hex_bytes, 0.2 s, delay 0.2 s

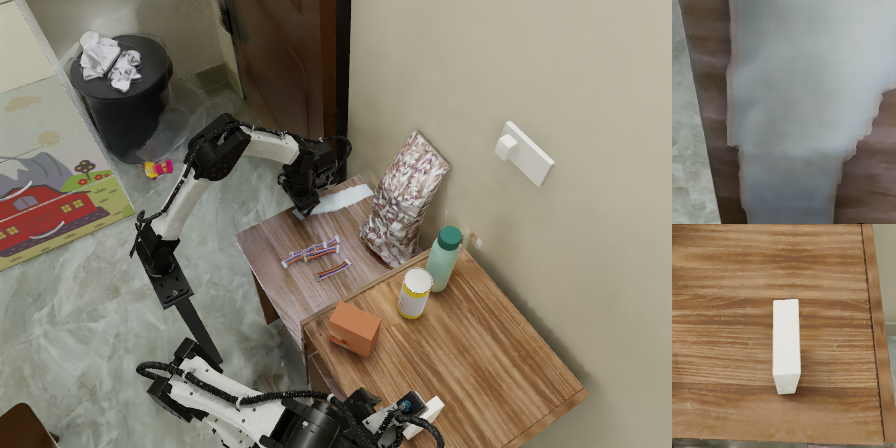R 94 884 180, 59 70 40, 55 0 -83, 93. L -97 1256 868, -2 100 0, 51 1 -86, 55. Camera 1285, 0 84 54, 100 0 0

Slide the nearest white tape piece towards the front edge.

8008008008008008000018007FA8358008008006B7
